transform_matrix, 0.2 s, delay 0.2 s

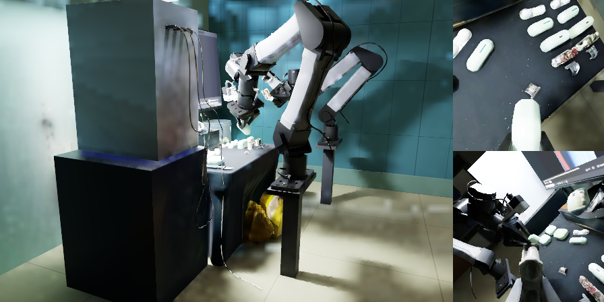R 209 -131 196, 34 94 -1, 71 -26 -66, 15. L 221 113 113, 28 -52 -81, -54 -78 31, 20. Camera -209 1203 270, 40 -89 -21, -91 -41 0
right matrix: 0.622 0.707 0.336 0.209 -0.212 -0.262 0.942 -0.131 0.754 -0.657 -0.013 0.196; gripper: 0.015
left matrix: 0.791 -0.545 0.279 0.221 -0.355 -0.780 -0.516 0.113 0.499 0.309 -0.810 0.113; gripper: 0.020

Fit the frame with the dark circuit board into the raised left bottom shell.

right matrix: 0.622 0.707 0.336 0.209 -0.211 -0.262 0.942 -0.131 0.754 -0.657 -0.013 0.196; gripper: 0.011
left matrix: 0.802 -0.478 0.358 0.219 -0.039 -0.640 -0.767 0.105 0.596 0.601 -0.532 0.151; gripper: 0.009
